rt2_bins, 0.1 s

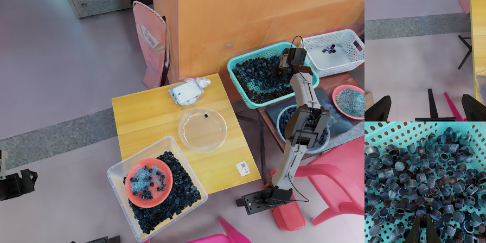R 533 -647 70, 51 -21 -83, -40 -92 -1, 10. L 275 445 272, 45 0 -89, -1 -100 0, 92. Camera 51 -28 966, 37 -10 -92, -26 -96 0

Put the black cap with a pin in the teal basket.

0 129 126 125 128 127 127 255 128 128 128 128 128 128 0
